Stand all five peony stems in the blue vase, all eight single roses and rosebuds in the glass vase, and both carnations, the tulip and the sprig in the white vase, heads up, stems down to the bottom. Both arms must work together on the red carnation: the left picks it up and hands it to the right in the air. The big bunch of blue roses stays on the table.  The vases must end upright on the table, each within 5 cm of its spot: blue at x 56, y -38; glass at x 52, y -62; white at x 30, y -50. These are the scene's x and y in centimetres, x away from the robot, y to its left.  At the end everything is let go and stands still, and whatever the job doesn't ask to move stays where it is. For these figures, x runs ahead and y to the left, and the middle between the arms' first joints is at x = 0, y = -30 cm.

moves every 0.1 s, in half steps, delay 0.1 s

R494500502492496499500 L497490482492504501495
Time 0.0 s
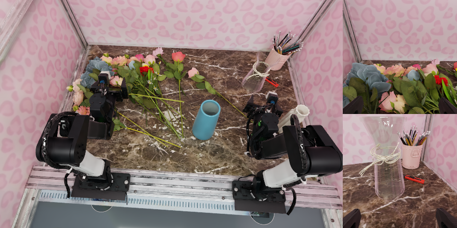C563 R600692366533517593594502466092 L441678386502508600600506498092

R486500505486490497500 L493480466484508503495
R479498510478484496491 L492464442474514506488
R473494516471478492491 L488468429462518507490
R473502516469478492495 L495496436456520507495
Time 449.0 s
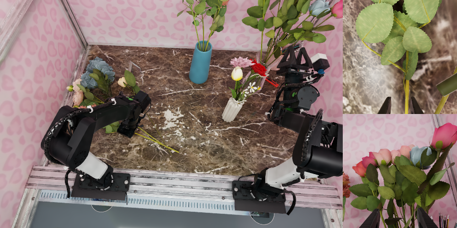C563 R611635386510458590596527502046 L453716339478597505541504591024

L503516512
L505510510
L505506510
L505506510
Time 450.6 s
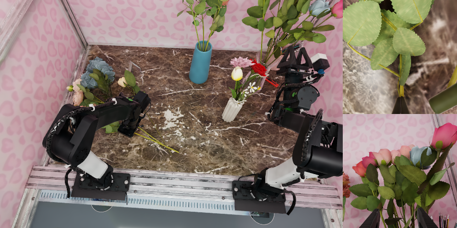C563 R611635386510458590596527502046 L453718341478597507542503591000

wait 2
L499498488
L496494476
L493478462502502504500
L488460451503504508500
L489436457507506513500
L488420471512506521500
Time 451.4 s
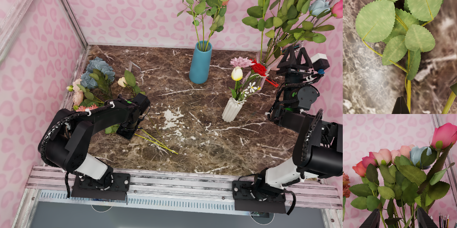C563 R611635386510458590596527502046 L453715337478597507544503590000

L489402491514510527500
L493384509518514531500
L494372525523518534500
L492366529525522536500
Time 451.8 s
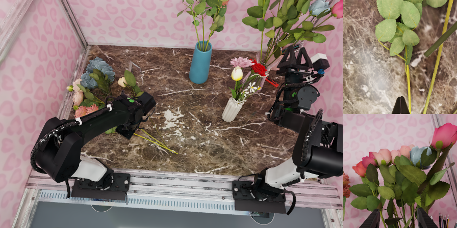C563 R611635386510458590596527502046 L454702337469594515550502587000

L491364533525524538500
L491362535525526540500
L491372533521526540500
L490382531519526541500
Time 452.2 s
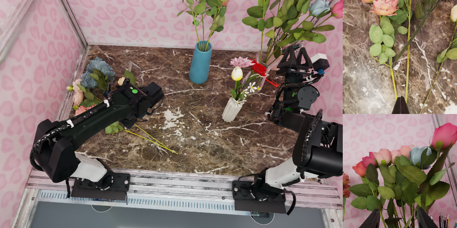C563 R611635386510458590596527502046 L457682344460586532559498580000

L488406523515522537500
L487424517512518531500
L489450507508512523500
L490468503505510516500
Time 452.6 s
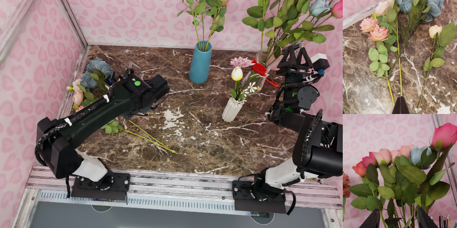C563 R611635386510458590596527502046 L457669348453578541567501575000

L494478500505506510500
L496482500505506508500
L498482500506504506500
L498482500506504506500
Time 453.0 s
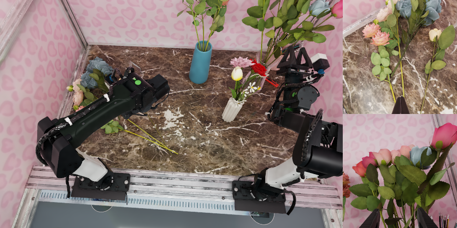C563 R611635386510458590596527502046 L456668348450576542568504573000

L500484500506504504500
L500488500
L498492500
L498494500
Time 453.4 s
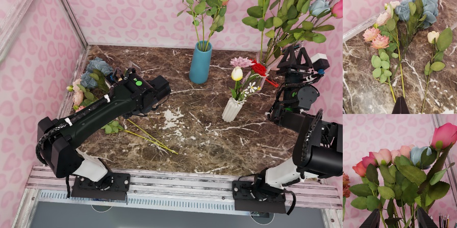C563 R611635386510458590596527502046 L456667349449574544569505572000

L500496498
L500496498
hold
hold
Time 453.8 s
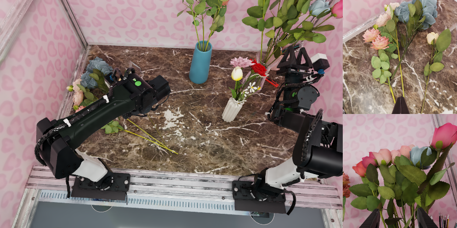C563 R611635386510458590596527502046 L456666349449573545569504572000

hold
hold
L500510494495496492514
L497520488491492487506
L496536476482486475505
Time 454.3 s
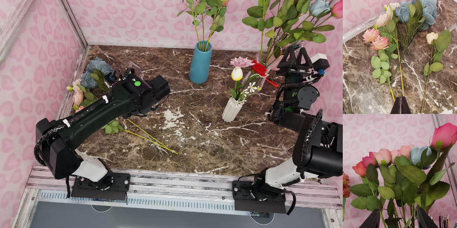C563 R611635386510458590596527502046 L456666348450574545569503572005

L495552466475480466500
L493566460469476458506
L497572458468476454505
L503572458468476452507
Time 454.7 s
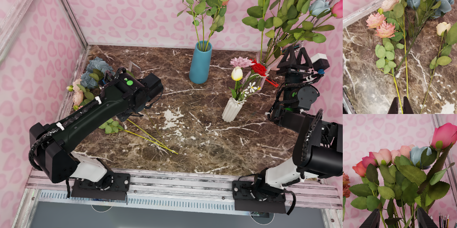C563 R611635386510458590596527502046 L453672343458585531562501579009

L509572459468476452505
L511572461468478452507
L513572461468478450505
L518584471470482452506
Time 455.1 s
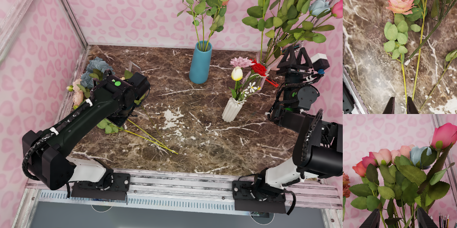C563 R611635386510458590596527502046 L450681337473595514550502586018

L523594482474484456500
L528584494481490463500
L531576510488494471500
L532566522494498478500
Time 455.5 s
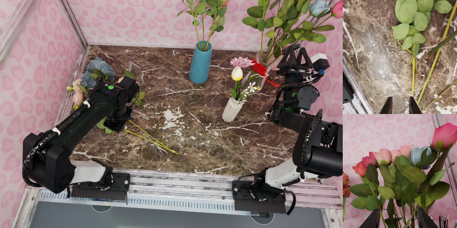C563 R611635386510458590596527502046 L451692334487599502544504590021

L526566522495498484500
L521560518497498488500
L517550517497498490500
L513538513497498492500
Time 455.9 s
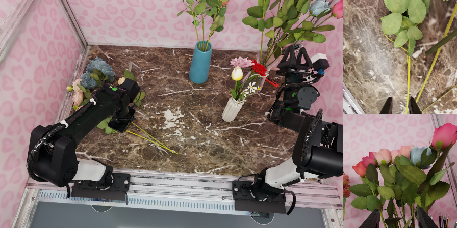C563 R611635386510458590596527502046 L453698336491600501544503590021

L511536509497498492500
L509536507495498492500
L508538503494498494500
L508538505494496494500
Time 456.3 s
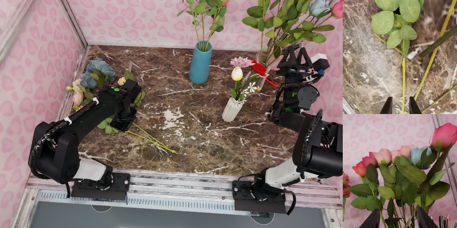C563 R611635386510458590596527502046 L454701339492600503544501590021

L508538503494496494500
L506534502496498494500
L506528498496498494500
L506524496494498494500
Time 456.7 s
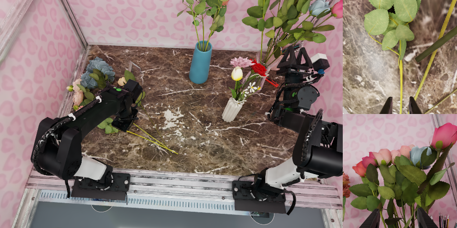C563 R611635386510458590596527502046 L455704340492600503544501590021

L504522496494496494500
L504522496494496494500
L504520494494498494500
L504518494494498496500
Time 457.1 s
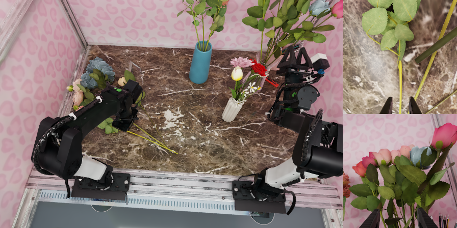C563 R611635386510458590596527502046 L455705340493600501544502590021

L504510496
L502504500
hold
hold
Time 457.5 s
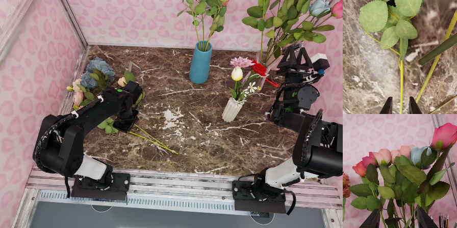C563 R611635386510458590596527502046 L455706339494600500543503590021

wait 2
L498514500
L496526500
L494540502
L496542506
